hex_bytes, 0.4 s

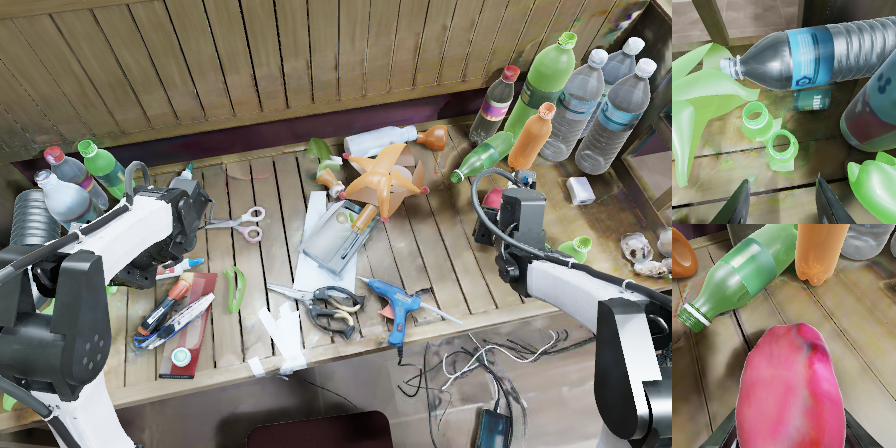R 322 760 447, 20 63 75, 97 1 -26, 56. L -391 723 319, -80 59 -3, -3 0 100, 44. Camera 797, 0 87 49, 100 0 0

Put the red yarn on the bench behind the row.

8057FF7FF7EF80180D6D980680F7FE7F37FE7F3868
